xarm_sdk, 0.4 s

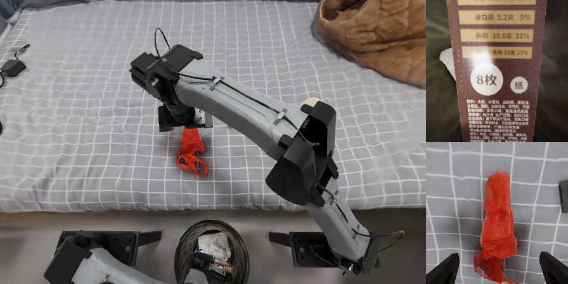R 324 75 646, 18 0 -98, 9 -100 1, 92. L -102 32 188, -5 -17 -98, -97 23 1, 49. Camera 57 -3 1113, 41 1 -91, 0 -100 -1
right.set_servo_cartesian([324.0, 74.5, 645.5, 179.3, -10.6, 5.3])
right.set_gripper_position(846)
left.set_servo_cartesian([-102.3, 32.0, 187.7, 179.4, -10.1, -103.1])
left.set_gripper_position(450)

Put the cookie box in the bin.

right.set_servo_cartesian([323.9, 74.4, 645.4, 179.2, -10.5, 5.3])
right.set_gripper_position(848)
left.set_servo_cartesian([-98.7, 30.2, 166.0, 180.3, -10.7, -102.9])
left.set_gripper_position(434)
